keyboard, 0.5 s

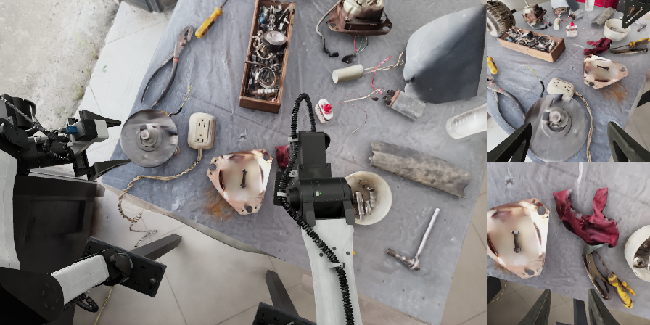R 112 709 38, 0 99 11, 100 1 -8, 39. L -249 655 127, 82 52 23, 27 -1 -96, 78. Camera 870, 0 99 13, 100 0 0

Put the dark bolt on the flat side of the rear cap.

-
